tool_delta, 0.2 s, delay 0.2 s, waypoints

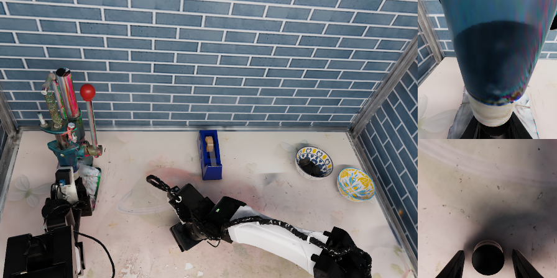R 66 871 388, -22 93 29, 79 -1 61, 56. L -242 824 483, -15 21 96, 99 0 16, 33. Camera 888, 11 77 63, 99 -14 0

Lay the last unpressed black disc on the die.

R500500500501499500464 L500499500500501500517
